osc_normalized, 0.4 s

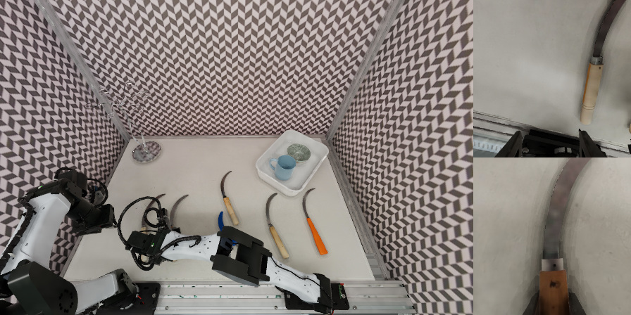R 199 209 18, 54 16 -82, 30 -95 1, 21. L 184 393 144, 1 1 -100, 31 -95 0, 46. Camera -42 -58 798, 63 1 -78, 0 -100 -1

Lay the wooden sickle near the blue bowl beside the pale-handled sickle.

[0.000, 0.000, 0.000, 0.000, 0.000, 0.000, 1.00, 0.000, 0.000, 0.000, 0.000, 0.000, 0.000, 0.02]
